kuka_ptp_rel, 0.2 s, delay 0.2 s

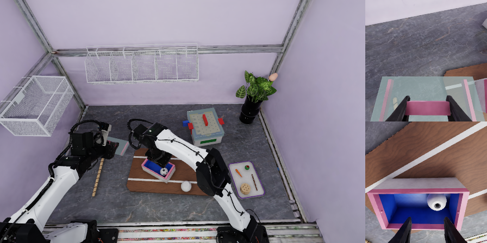R joints 52 129 121 -81 4 83, 285 36 98, 6 -1 -100, -53 -85 -2, 42. L joints -3 67 47 -19 9 8, 349 254 168, 74 -20 -64, -27 -96 -1, 46. Camera -118 -63 881, 64 -1 -77, -2 -100 -1

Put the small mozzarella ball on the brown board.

R: PTP_REL {A1 -0.05, A2 -0.16, A3 -0.17, A4 0.05, A5 -0.09, A6 0.11}
R: GRIP(41.4)
L: GRIP(0.7)
